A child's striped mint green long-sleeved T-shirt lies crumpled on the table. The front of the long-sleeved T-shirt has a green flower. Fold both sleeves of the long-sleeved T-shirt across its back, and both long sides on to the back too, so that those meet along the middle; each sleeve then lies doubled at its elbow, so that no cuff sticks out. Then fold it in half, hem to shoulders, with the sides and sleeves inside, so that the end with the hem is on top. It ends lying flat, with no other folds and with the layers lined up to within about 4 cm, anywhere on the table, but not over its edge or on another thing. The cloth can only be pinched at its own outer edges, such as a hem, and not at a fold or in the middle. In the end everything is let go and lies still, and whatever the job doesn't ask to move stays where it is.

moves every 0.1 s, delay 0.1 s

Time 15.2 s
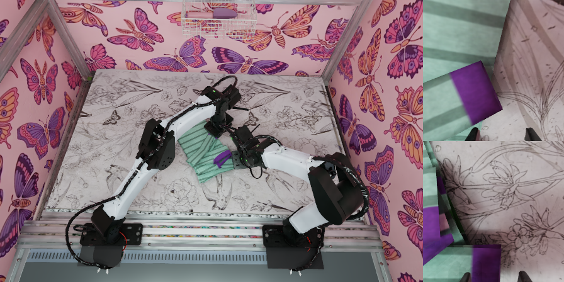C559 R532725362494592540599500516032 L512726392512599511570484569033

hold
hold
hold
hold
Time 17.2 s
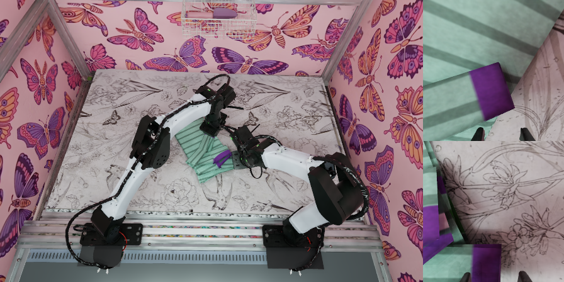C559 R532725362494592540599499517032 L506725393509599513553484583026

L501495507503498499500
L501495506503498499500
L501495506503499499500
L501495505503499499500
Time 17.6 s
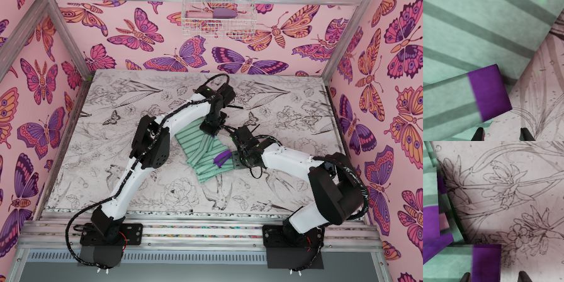C559 R532725362494592540599499517032 L506725394510599514552483584026

L501496504
L500497503
hold
L499502500
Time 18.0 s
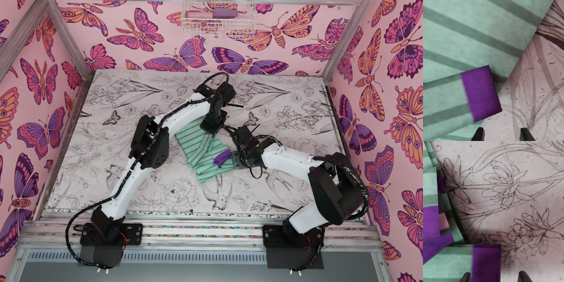C559 R532725362494592540599499517032 L507723395511598517551480583026

L499502499
L500502499
L500502499
hold
hold
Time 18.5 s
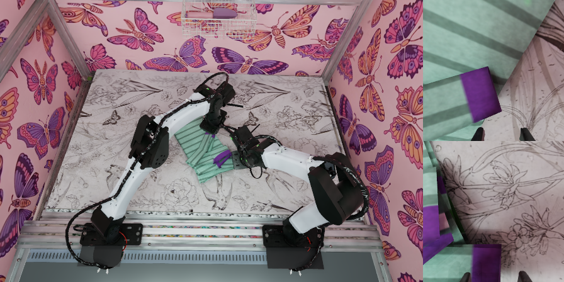C559 R532725362494592540599499517032 L507723395511598517551480584026

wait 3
L501497498
L502493497
L502490497
L503487498
L498491500500497500500
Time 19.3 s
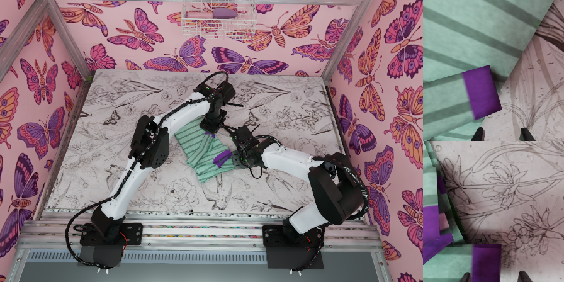C559 R532725362494592540599500517032 L507722395511598517551480584026

L493497501499495501500
L489502501499493501500
L488502502499494501500
L488501502499494501500
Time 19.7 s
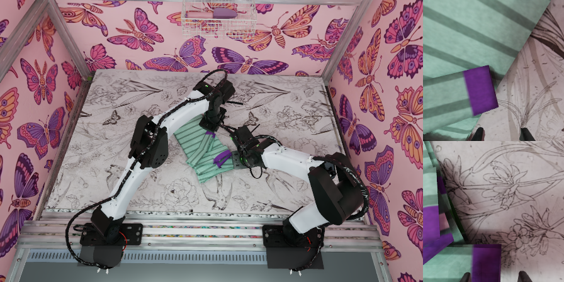C559 R532725362494592540599500517032 L505721395509598516548482586026

L491498504501494500500
L492497503501493499500
L492497503501493499500
L494496504502494499500
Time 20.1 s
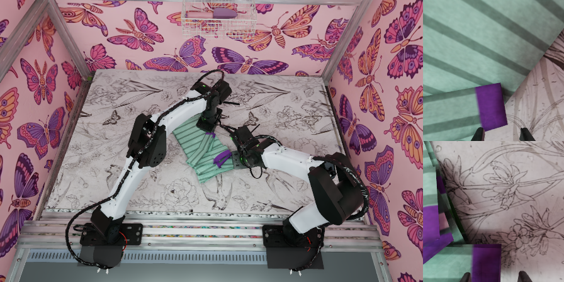C559 R532725362494592540599500517032 L502722396507599516543483589026

L497496504502496499500
L499496503
L500496502
L500496501
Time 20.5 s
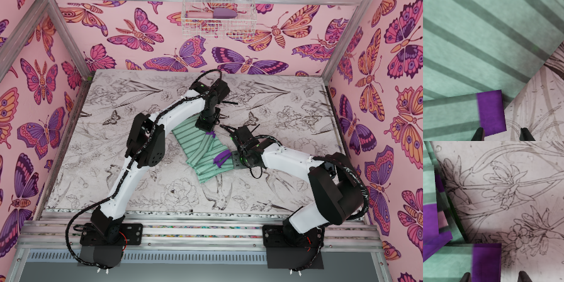C559 R532725362494592540599500517032 L501722397507598516540482590026

L500496501
L500496501
L500497501
hold
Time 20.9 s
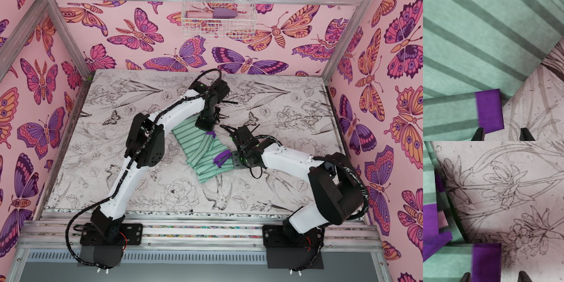C559 R532725362494592540599500517032 L501721397508598517539481590026

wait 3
L501505500
L501508500
L502510499
L503510500
